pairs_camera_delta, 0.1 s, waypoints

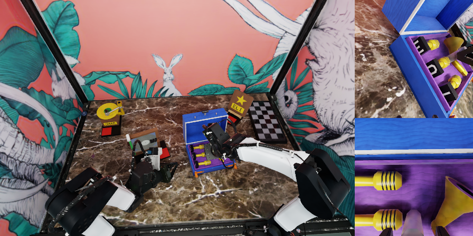R 156 147 840, -7 20 98, 98 -17 11, 34. L -16 204 808, 68 -28 68, 67 -15 -73, 27. Camera 827, -1 -63 -78

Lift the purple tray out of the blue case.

R: position x=-3 y=+0 z=+7 rotation rx=+0.2 ry=-1.9 rz=-0.4 grip=+1 | L: position x=+0 y=+0 z=+0 rotation rx=+0.1 ry=-0.1 rz=+0.2 grip=-1
